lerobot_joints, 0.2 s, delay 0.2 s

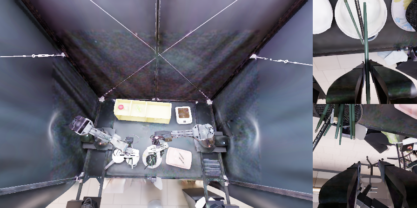R joints 4 20 -15 32 88 75, -156 -31 208, -53 -10 -84, 28 -96 -6, 22. L joints -23 -9 21 -11 73 -111, -169 187 195, -20 -1 -98, -1 -100 1, 4. Camera -216 3 1248, 44 -1 -90, 2 -100 2
{"right_j1.pos": 4.1, "right_j2.pos": 19.6, "right_j3.pos": -14.8, "right_j4.pos": 32.0, "right_j5.pos": 88.3, "right_j6.pos": 75.1, "right_grip.pos": 36, "left_j1.pos": -23.1, "left_j2.pos": -9.5, "left_j3.pos": 20.7, "left_j4.pos": -10.5, "left_j5.pos": 73.1, "left_j6.pos": -110.6, "left_grip.pos": 7}

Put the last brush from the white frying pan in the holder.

{"right_j1.pos": 12.5, "right_j2.pos": 7.5, "right_j3.pos": -0.8, "right_j4.pos": 20.2, "right_j5.pos": 82.0, "right_j6.pos": 78.2, "right_grip.pos": 38, "left_j1.pos": -17.7, "left_j2.pos": -6.1, "left_j3.pos": 15.1, "left_j4.pos": -17.7, "left_j5.pos": 74.7, "left_j6.pos": -104.4, "left_grip.pos": 0}
